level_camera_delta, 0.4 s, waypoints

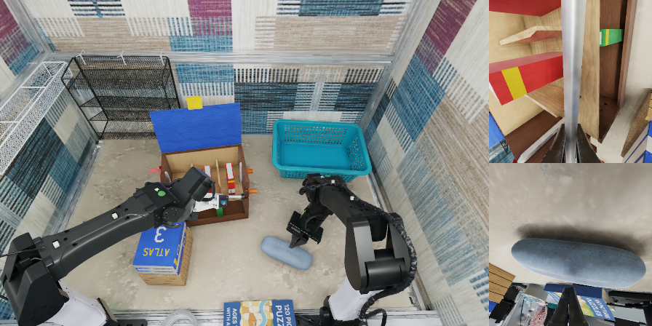R 148 810 336, -38 89 -26, 84 21 -50, 0. L -162 693 434, -7 76 65, -1 65 -76, 10. Camera 876, 0 78 63, 100 0 0

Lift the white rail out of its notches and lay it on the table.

R500500500 L507496507502504493490
